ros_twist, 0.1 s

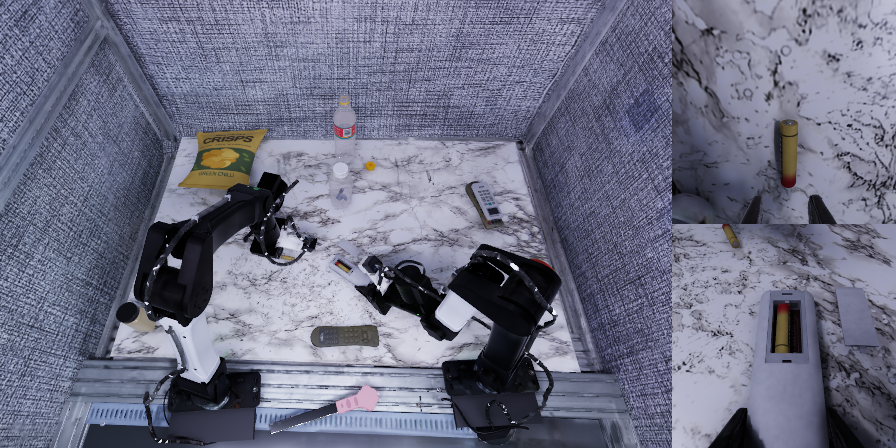R 241 -50 14, 56 66 -51, 76 -65 0, 44. L 331 177 41, 1 -5 -100, -96 27 -3, 24. Camera -100 20 882, 51 0 -86, -5 -100 -3

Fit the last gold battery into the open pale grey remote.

right_twist: {linear: {x: 0.000, y: 0.000, z: 0.000}, angular: {x: 0.00, y: 0.00, z: 0.00}}
right_gripper: {position: 0.020}
left_twist: {linear: {x: -0.001, y: -0.001, z: -0.006}, angular: {x: 0.00, y: 0.00, z: 0.00}}
left_gripper: {position: 0.025}
